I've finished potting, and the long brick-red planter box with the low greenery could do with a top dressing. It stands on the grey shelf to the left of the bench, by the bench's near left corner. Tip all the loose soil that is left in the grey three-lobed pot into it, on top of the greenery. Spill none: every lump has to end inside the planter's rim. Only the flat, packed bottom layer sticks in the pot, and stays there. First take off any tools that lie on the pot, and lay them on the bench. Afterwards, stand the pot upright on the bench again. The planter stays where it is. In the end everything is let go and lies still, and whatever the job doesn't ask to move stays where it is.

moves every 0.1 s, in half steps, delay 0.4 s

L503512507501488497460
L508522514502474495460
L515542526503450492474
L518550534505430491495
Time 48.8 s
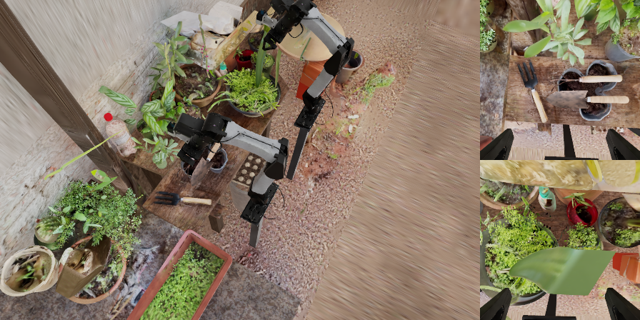C562 R536762537457588521546501589095 L460764399458589519543501590095

L518552536506414493500
L512552532507402495500
L509554529507396495500
L509560529506394493500
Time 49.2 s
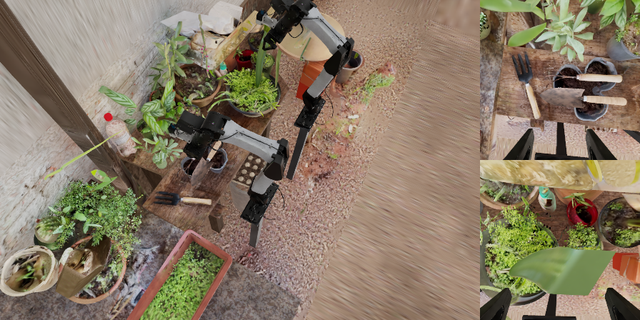C562 R536762537457588521546501589095 L463771404463592513531499595052

L509566529505394491500
L514566529503394492500
L518566529503396492500
L524568529503396490500
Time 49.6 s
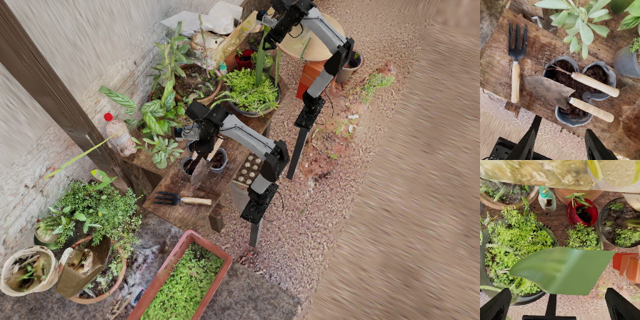C562 R536762537457588521546501589095 L467781411467594500490497599052

L527574526502398489500
L530578527501400487500
L528580523500414489500
L527582520500428489500
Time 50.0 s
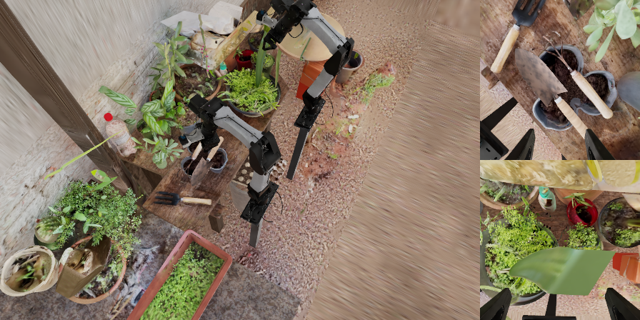C562 R536762537457588521546501589095 L470792419476596489446496584052

L521568509500452494500
L513556501500470496500
L510532498499484498500
L507516497499492496500
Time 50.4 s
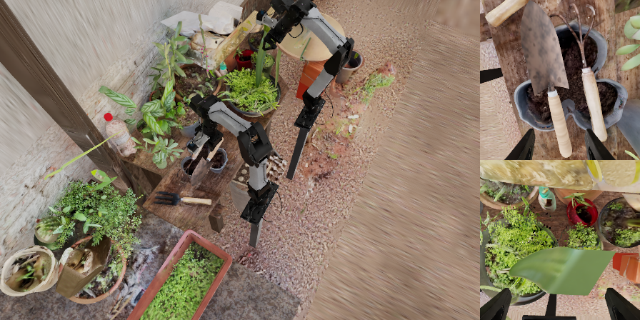C562 R536762537457588521546501589095 L473804425488598482416500555052

L509508496497494497500
L510506492494496496500
L512506491493498494500
L513506489493498494500
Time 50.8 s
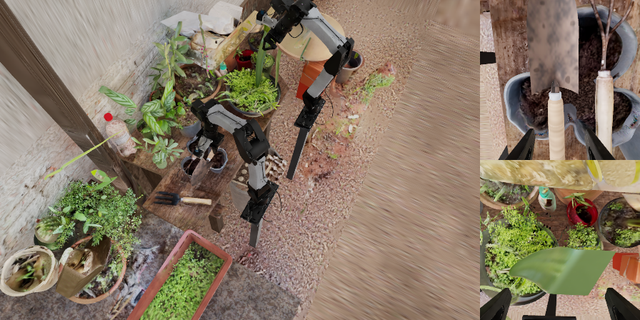C562 R536762537457588521546501589095 L473811426490598483411499545052

L513504489493498494500
L513502489493500494500
L512502491494500496500
L508502493
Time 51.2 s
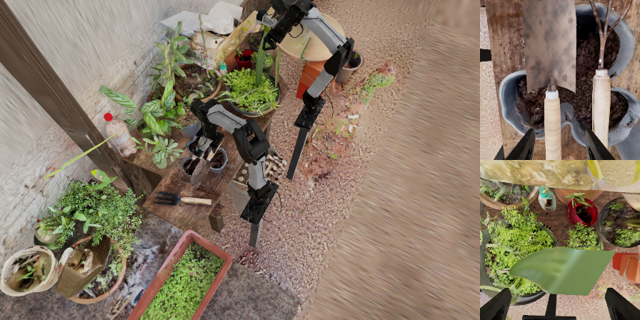C562 R536762537457588521546501589095 L473811426490598483410498544052

L505500496
hold
hold
hold
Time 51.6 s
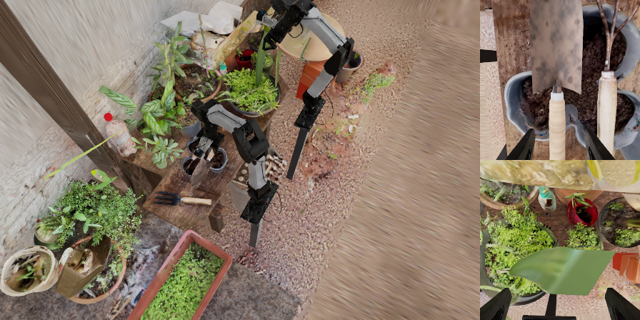C562 R536762537457588521546501589095 L474811425492598481410501544052

hold
L499512503
L500526504
L501540508
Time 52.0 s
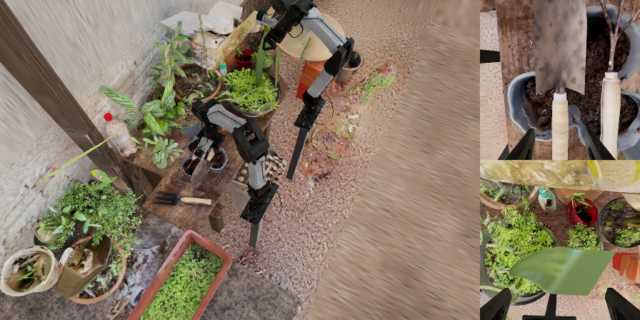C562 R536762537457588521546501589095 L475811425492598480410502544052

L497548514
L492542518506498504500
L488534520507498506500
L486520520507498506500
L488510518507500506500
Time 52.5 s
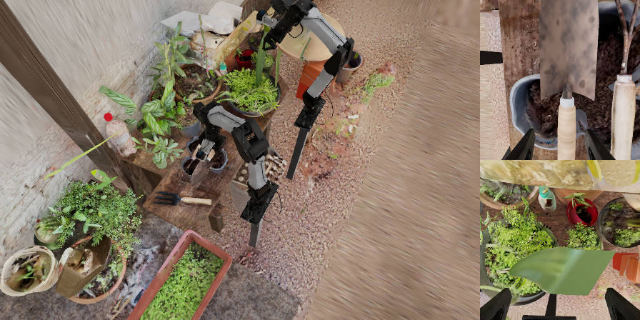C562 R536762537457588521546501589095 L477816424494597478410505544052

L489504515506500504460
L492502512506500504460
L493502509503500503468
L494502507503500503480
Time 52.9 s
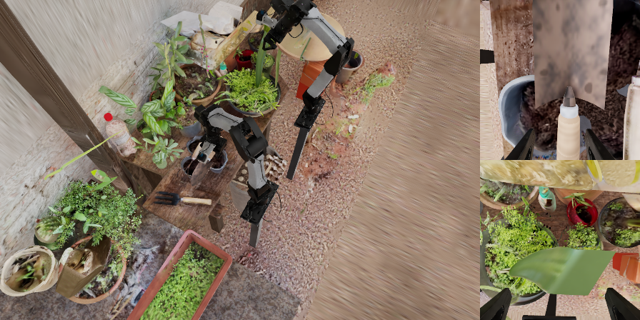C562 R536762537457588521546501589095 L476821425494597478410504543052

L494502507503500503480
L494502507503500503480
L494484507
L494466507
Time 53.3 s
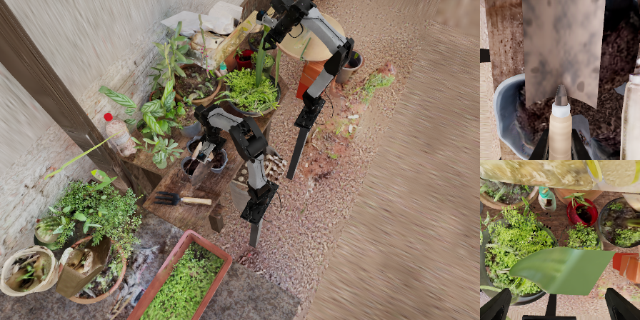C562 R536762537457588521546501589095 L476821425493597479410503543022

L494438507
L496414506
L502426499
L509450490
L515468483
L512472487
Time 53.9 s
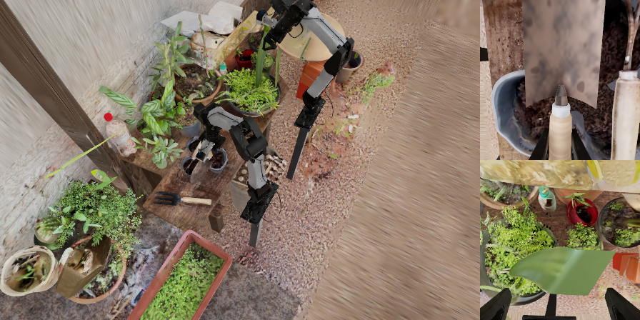C562 R536762537457588521546501589095 L474816428491598481410500543022

L507472491
L506472493
L504474494
L503480497
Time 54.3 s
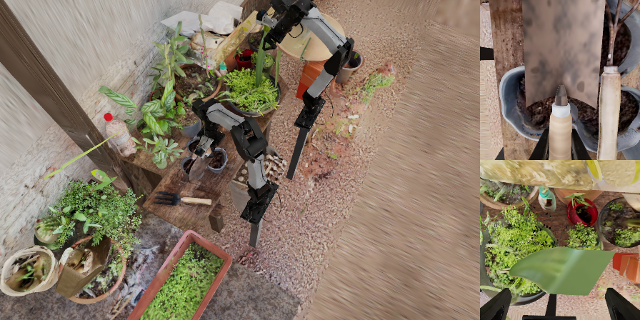C562 R536762537457588521546501589095 L474813427492598480410502543022

L501490497
hold
hold
L499504503
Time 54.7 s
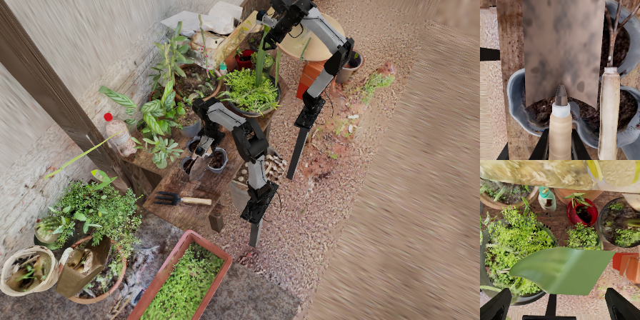C562 R536762537457588521546501589095 L475810426492598480410501543022

L499504503
L499504503
L499504503
L499504503
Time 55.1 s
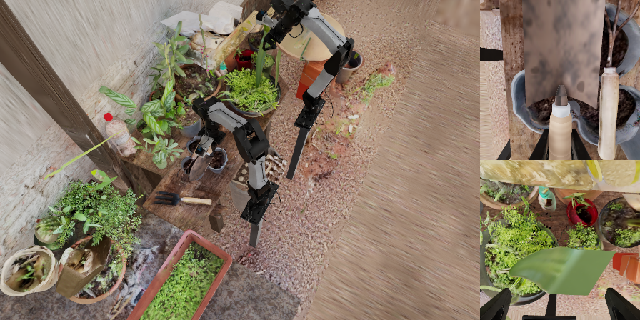C562 R536762537457588521546501589095 L475809426492598480410501543022

L499502503
L499504503
L499502503
L504502509500512500490
L510502513500522500490
L521502526500544500490
L529502531500560500490
L535502534498572501490
L536500531499576503490
L533498530500576504490
L529498530500578504490
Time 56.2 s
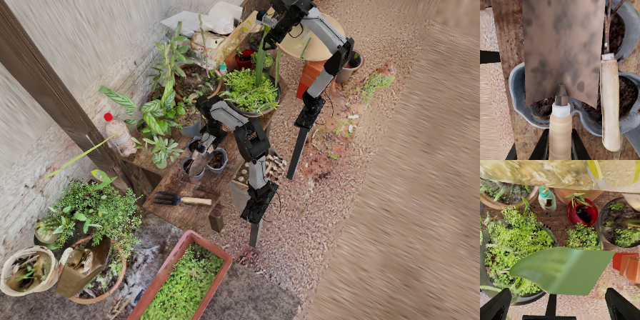C562 R536762537457588521546501589095 L478810430489598482418502557022

L528496532500578504490
L526498533500578506490
L528498534500580506490
L528498534500580506490
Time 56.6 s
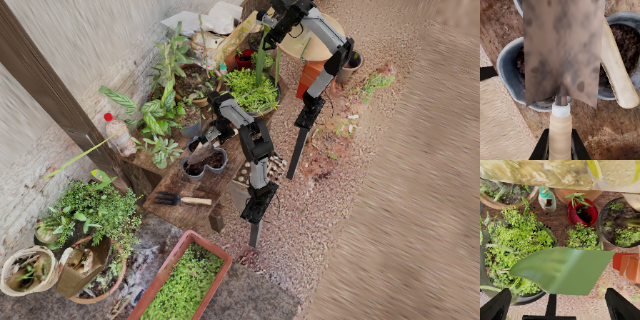C562 R536762537457588521546501589095 L486810436485598487445502583022

L528496538502580506490
L528496538502580506490
L531498540502580506490
L533498541504580505490
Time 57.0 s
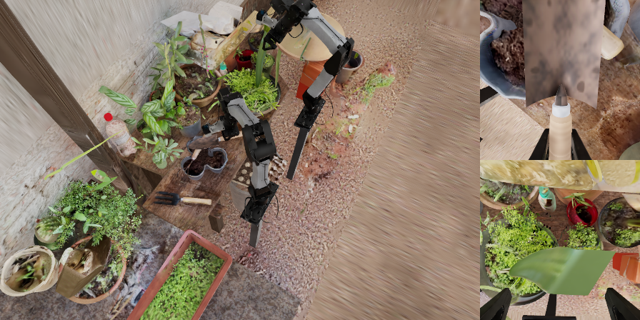C562 R536762537457588521546501589095 L492810442481598494481502598022

L534500543503580503490
L533498545505582502490
L533508547505582502490
L532518550505582502490
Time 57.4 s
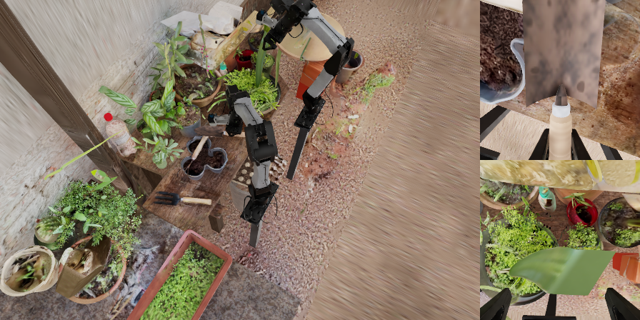C562 R536762537457588521546501589095 L498810448479598501519503598022

L523558547505568502490
L510594543505556502490
L493616537504536500490
L480616538507522502490
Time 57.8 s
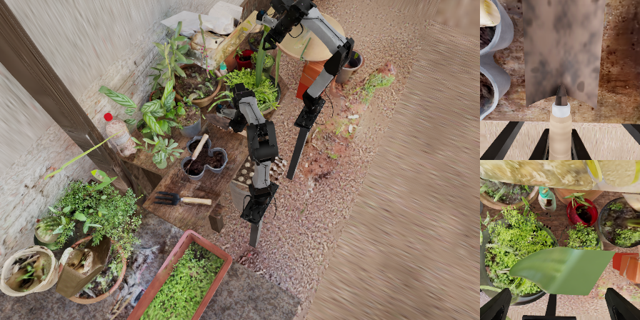C562 R536762537457588521546501589095 L503811453482598509555503583022

L466586545511512502490
L457564549514508503490
L455542545514504503490
L463534536512504504490
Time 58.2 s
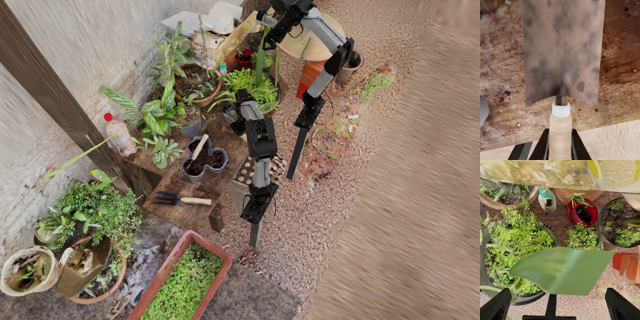C562 R536762537457588521546501589095 L505827455485599509572505569022

L474520527510504503490
L483512522509504501490
L485506517507502502522
L486504514507502502522
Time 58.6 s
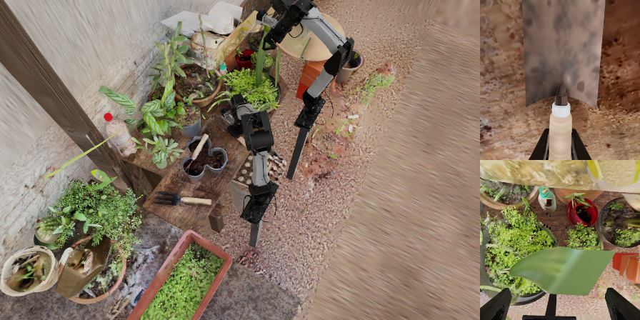C562 R536762537457588521546501589095 L501835459485598511573503568022

L488506513507500502519
L487506511
L490506508
L496508501
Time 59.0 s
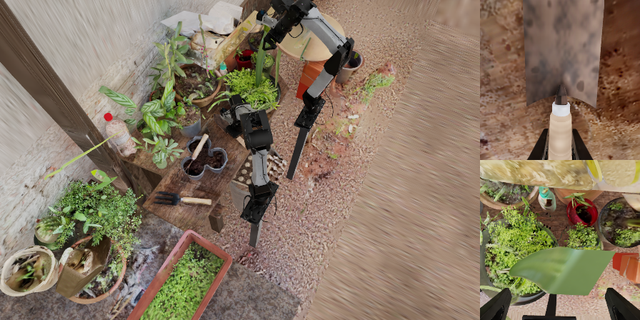C562 R536762537457588521546501589095 L500836461485598513574503567042

L499508498
L502506495
L502506495
L502504493
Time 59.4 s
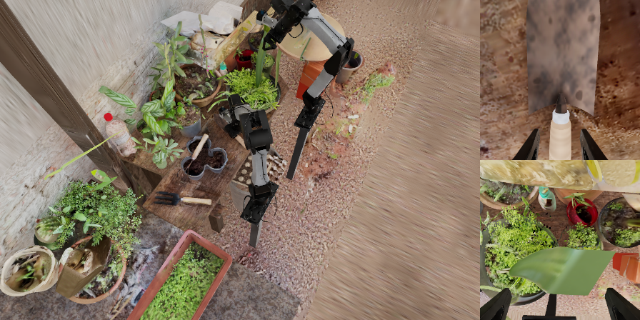C562 R536762537457588521546501589095 L498836463484597516574501568042

L502504493
L502502495
hold
hold
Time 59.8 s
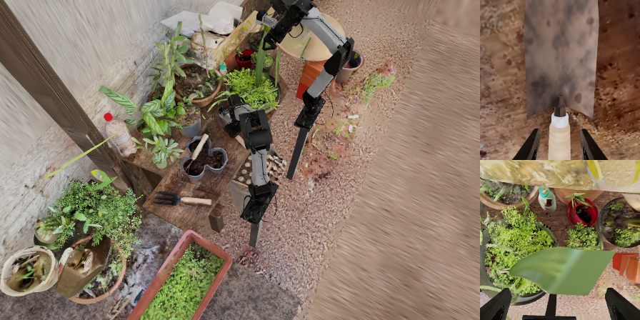C562 R536762537457588521546501589095 L498836463484597517574501567042

hold
L500472500
L499446498
L498394501
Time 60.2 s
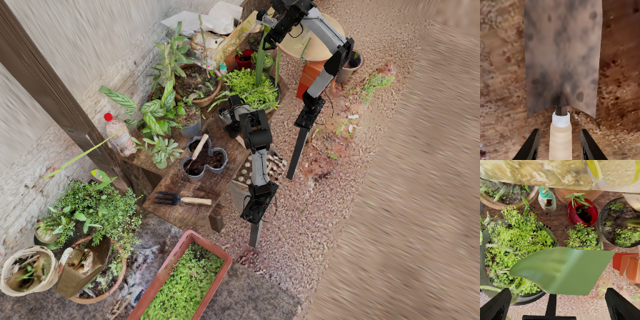C562 R536762537457588521546501589095 L498836462484597516574501567042

L496346506504498500500
L480336493505474502500
L468356467503452501500
L457416440495428498500
L450456427492414497500
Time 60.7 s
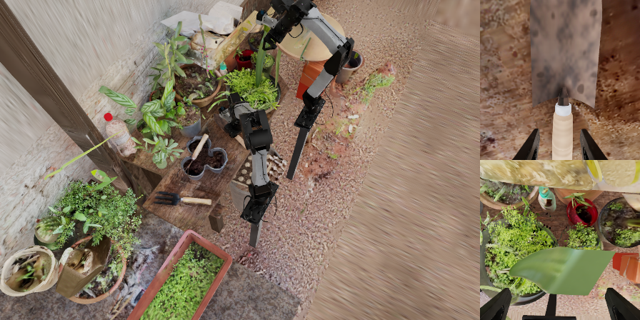C562 R536762537457588521546501589095 L498828463485598514574502567042

L445478431493408498500
L443480441498406501500
L439480449501404504500
L440486451501404504500
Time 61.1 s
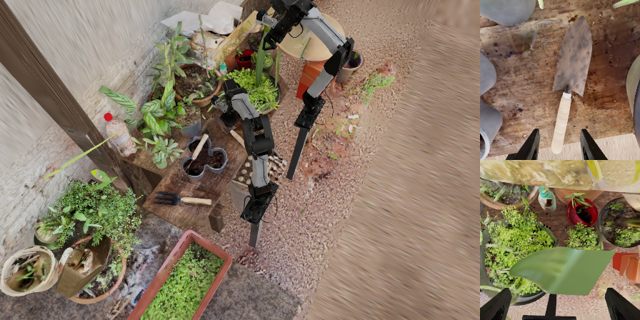C562 R536762537457588521546501589095 L492812459482598511554500584042

L441492452500404504500
L441496452497404503500
L440496451497404503500
L441494448497404503500
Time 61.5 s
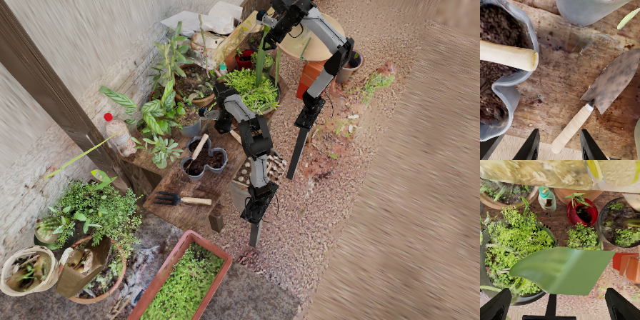C562 R536762537457588521546501589095 L483811451480598502510500599042

L443494447497404503500
L445494446496404501500
L447496446494404502500
L448496445494404500500
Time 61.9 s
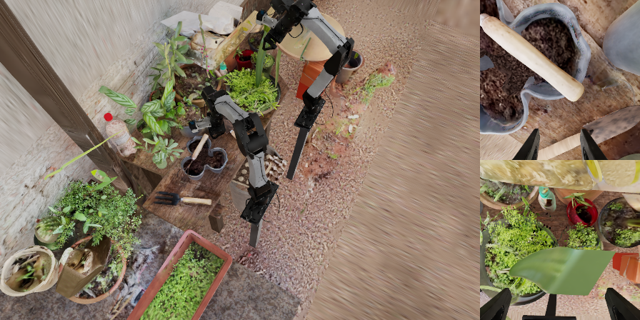C562 R536762537457588521546501589095 L473812445482598493464500593042

L462494453494418500500
L473494459494432500500
L491492471494456500500
L502490482493474498500
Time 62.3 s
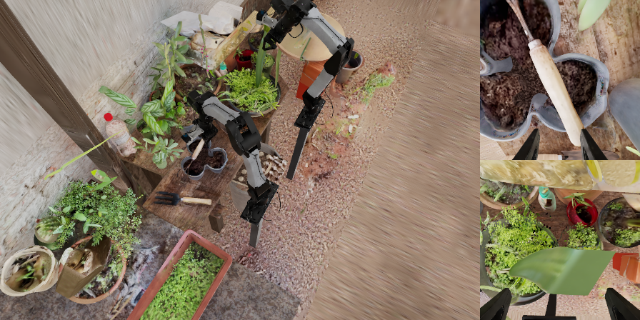C562 R536762537457588521546501589095 L463813438487598486426500567042

L506490487495486498500
L506490489495492498500
L506492489495494498500
L506492489495496498500
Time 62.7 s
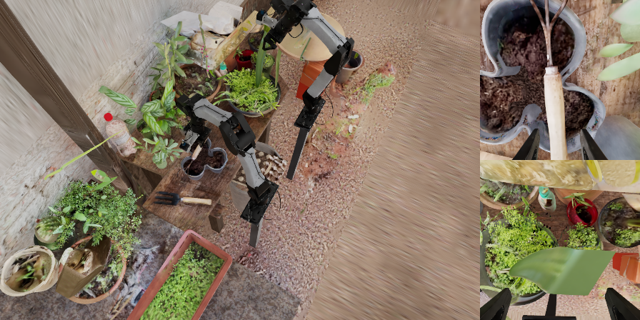C562 R536762537457588521546501589095 L459814434491598483411500545042

L505492491
L502494495
L500498496
hold
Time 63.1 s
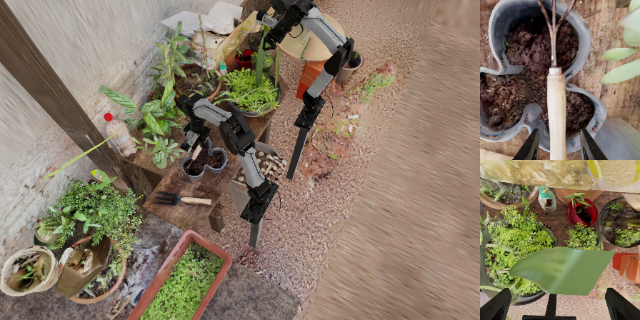C562 R536762537457588521546501589095 L460813434492598482410501543042

hold
hold
hold
hold
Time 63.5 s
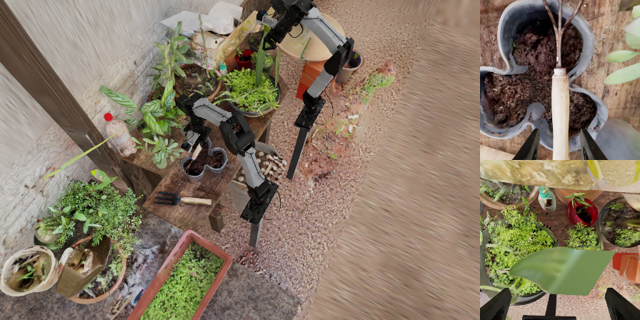C562 R536762537457588521546501589095 L460812433493598481409502542042

L500516500
L502532499
L501550497
L501564497501498502500
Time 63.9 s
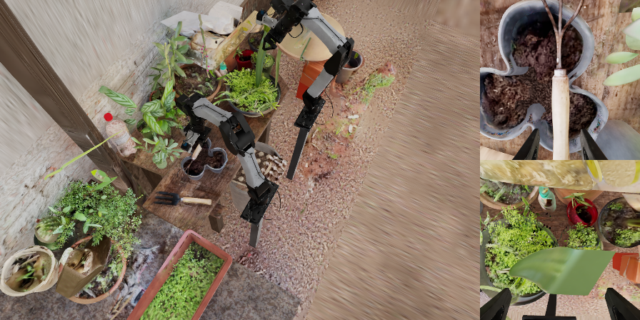C562 R536762537457588521546501589095 L460812433493598480409502542042

L497556503
L494548507504498505500
L491528510506498504500
L492516507504500505500
L494508507503500503460
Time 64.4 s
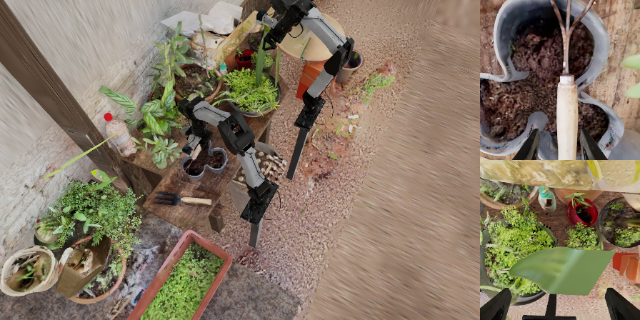C562 R536762537457588521546501589095 L462820431495597478409504542042

L497508503503500501460
L501508502503500501480
L501508502503500501479
L501508502503500501479
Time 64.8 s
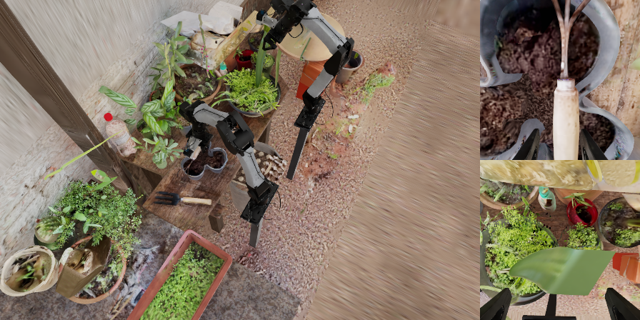C562 R536762537457588521546501589095 L460823432493598479409502541022

L499496503
L499484503
L497462503
L496438506
L496424506
L501424502
L509446494
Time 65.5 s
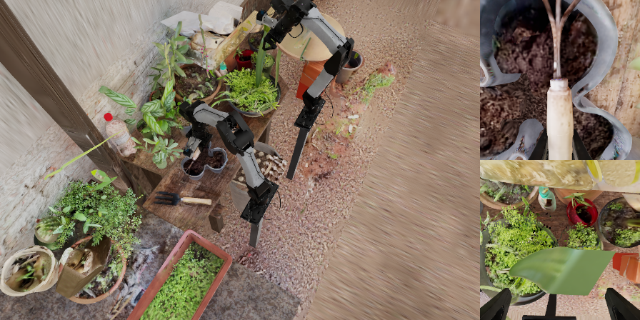C562 R536762537457588521546501589095 L460823432493598479409502541022

L512464491
L510474492
L505476496
L504476499
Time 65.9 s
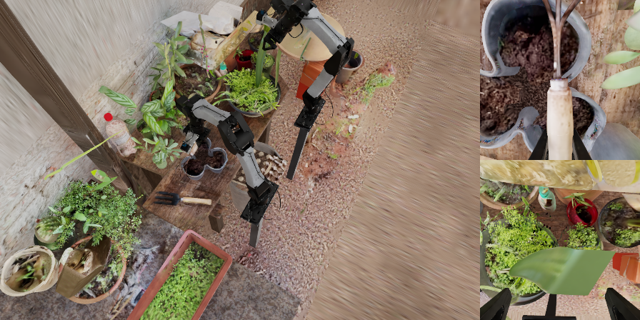C562 R536762537457588521546501589095 L458814434492598481409500541022

L502478499
L501480502
L501482502
L501484502
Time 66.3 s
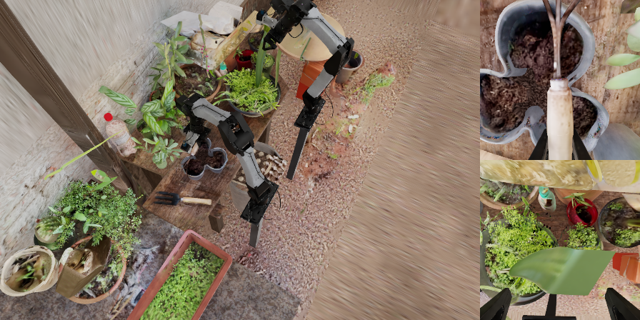C562 R536762537457588521546501589095 L459814433493598479409503541022

L501488502
L501494502
hold
hold
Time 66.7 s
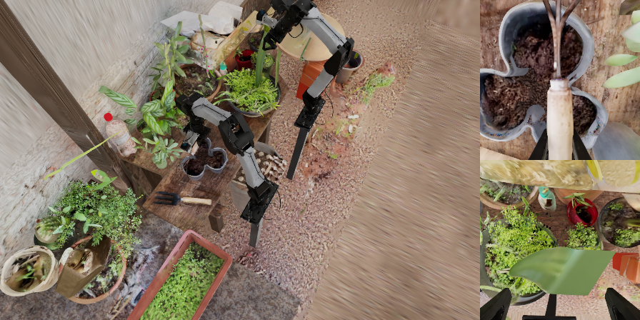C562 R536762537457588521546501589095 L459812433493598479409502541022

hold
L508502503500512500490
L516502507500522500490
L532502511498544501490
